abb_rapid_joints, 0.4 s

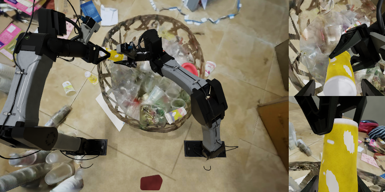R joints 35 129 100 14 -55 -29, 413 140 404, -1 99 -15, 96 5 27, 51. L joints -4 100 102 -63 36 17, 400 182 461, 35 -62 -71, -58 -73 35, 70. Camera 82 2 964, 25 1 -97, 1 -100 -1
T_ROB_R: MoveAbsJ [34.7,129.3,99.7,14.3,-54.9,-28.7], vmax, fine, tool0;
T_ROB_R: g_MoveTo 50.5;
T_ROB_L: MoveAbsJ [-3.9,99.6,102.1,-63.4,36.4,16.9], vmax, fine, tool0;
T_ROB_L: g_MoveTo 70.0;

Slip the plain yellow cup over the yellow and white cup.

T_ROB_R: g_MoveTo 48.7;
T_ROB_L: MoveAbsJ [-5.1,100.5,99.5,-60.6,37.6,15.0], vmax, fine, tool0;
T_ROB_L: g_MoveTo 47.0;
